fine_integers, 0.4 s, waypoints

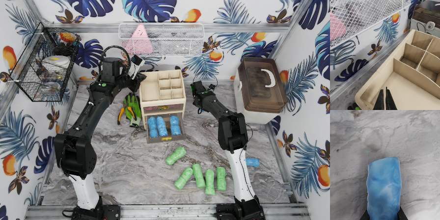R 576 -227 14, 46 -35 -81, -58 -81 2, 27. L 530 113 295, 63 -64 -44, -73 -68 -4, 5. Camera -86 26 944, 56 -1 -83, -1 -100 1
57569,-22727,1437,26797,-8492,8488,2651,53041,11301,29529,21693,-9702,13833,506

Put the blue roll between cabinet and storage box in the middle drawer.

46448,-19682,11142,28515,-5427,8093,2124,52580,11580,26986,22321,-9421,12688,540
